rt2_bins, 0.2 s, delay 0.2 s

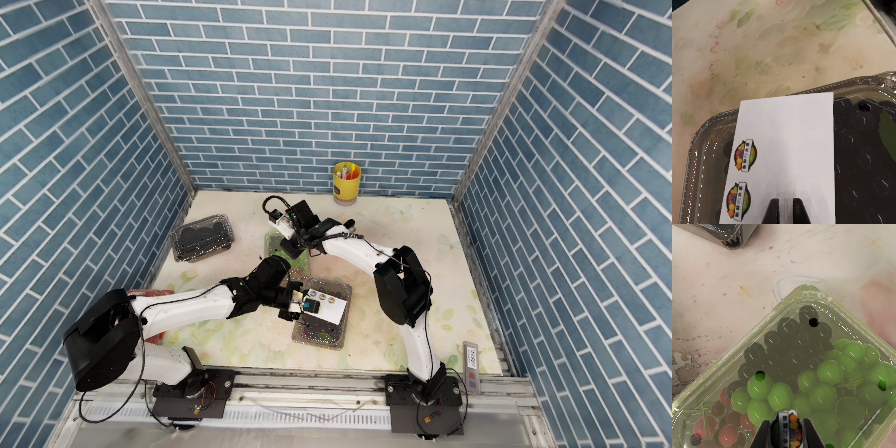R 379 97 134, 35 54 -76, 84 -54 0, 16. L 184 -5 110, 8 -78 -63, -91 21 -37, 7. Camera -135 -52 866, 64 -1 -77, 2 -100 3

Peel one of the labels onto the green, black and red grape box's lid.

0 129 128 124 126 130 128 215 128 128 128 126 127 128 238
